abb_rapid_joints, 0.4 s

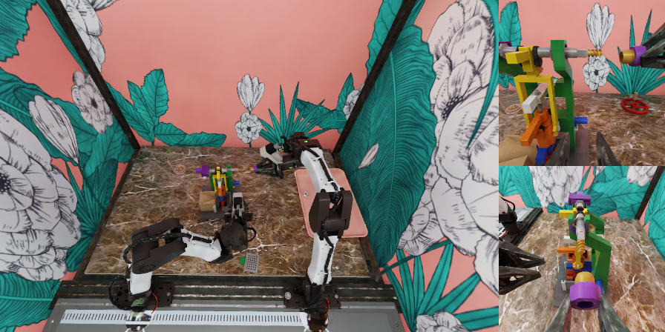R joints 7 117 111 -75 -70 -82, 392 -102 257, -5 94 -32, 100 6 3, 25. L joints -69 113 52 71 -73 9, 303 -25 192, 100 8 4, 8 -100 1, 27. Camera -122 -60 910, 63 -1 -78, 1 -100 2
T_ROB_R: MoveAbsJ [6.7,117.2,111.4,-74.9,-70.3,-82.2], vmax, fine, tool0;
T_ROB_R: g_MoveTo 25.4;
T_ROB_L: MoveAbsJ [-68.7,113.2,52.0,70.8,-72.8,8.9], vmax, fine, tool0;
T_ROB_L: g_MoveTo 27.4;

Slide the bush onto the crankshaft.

T_ROB_R: MoveAbsJ [8.5,114.8,106.4,-66.8,-73.2,-73.9], vmax, fine, tool0;
T_ROB_R: g_MoveTo 0.0;
T_ROB_L: g_MoveTo 27.5;
